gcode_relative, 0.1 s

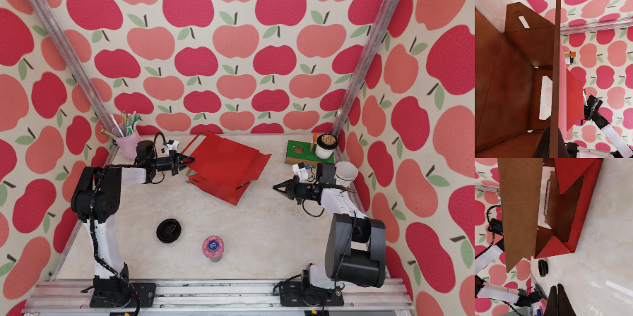R 321 -216 144, 41 81 -41, -6 -43 -90, 0. L 468 118 134, 27 -95 -15, -8 -18 98, 3. Camera -139 -82 861, 65 1 -76, -1 -100 -2

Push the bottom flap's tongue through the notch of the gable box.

T1 G91 G1 X2.3 Y4.3 Z10.8 A0.5 B0.7 C-0.5 S0.0
T2 G91 G1 X-0.7 Y-0.8 Z0.0 A-0.3 B0.0 C-0.1 S0.0
